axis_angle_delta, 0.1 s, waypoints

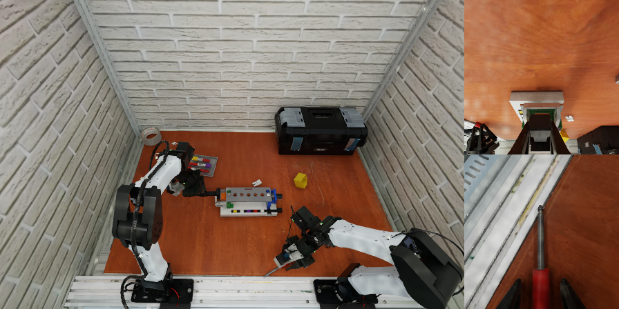R 86 -116 19, -29 51 -81, 88 47 -1, 39. L 326 193 95, 0 -41 -91, 100 1 0, 19. Camera -118 80 895, 62 0 -78, 0 -100 1

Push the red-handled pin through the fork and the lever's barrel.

right position: 0.1 -0.1 -0.2; rotation: -0.37 -0.93 -0.05 1.0; gripper: 3.8
left position: 0.1 0.0 0.1; rotation: -0.51 -0.84 0.18 0.4; gripper: 0.0
